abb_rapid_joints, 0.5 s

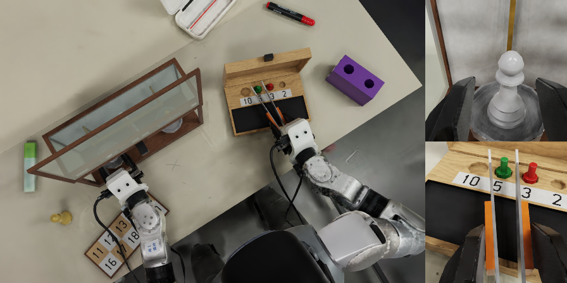R joints 20 -41 10 -33 41 11 -26, 248 -217 38, 91 -7 -40, -7 -100 2, 29. L joints -16 22 -15 -7 -24 12 24, 380 146 74, 99 4 -12, 4 -100 0, 41. Camera 151 26 952, 15 -10 -98, -54 -84 0
T_ROB_R: MoveAbsJ [20.3,-40.6,9.8,-32.7,41.4,10.8,-26.1], vmax, fine, tool0;
T_ROB_R: g_MoveTo 29.1;
T_ROB_L: MoveAbsJ [-16.5,22.5,-15.2,-6.8,-23.5,12.1,23.7], vmax, fine, tool0;
T_ROB_L: g_MoveTo 40.8;

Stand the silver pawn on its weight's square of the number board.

T_ROB_R: g_MoveTo 27.2;
T_ROB_L: MoveAbsJ [-16.8,22.4,-14.9,-6.4,-23.7,12.2,23.5], vmax, fine, tool0;
T_ROB_L: g_MoveTo 15.0;
